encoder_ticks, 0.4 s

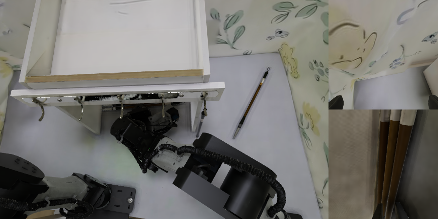R joints 66 120 57 21 35 117, 279 165 16, 77 33 -55, -51 -22 -83, 14. L joints 65 91 96 -61 49 49, 269 508 315, 84 2 -55, 1 -100 -3, 94. Camera 53 -1 721, 31 11 -94, 15 -99 -7
2798,3415,2699,2282,2442,3381,14,2785,3080,3142,1353,2600,2610,94

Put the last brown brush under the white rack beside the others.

2798,3419,2714,2265,2445,3381,15,2785,3080,3142,1353,2600,2610,94
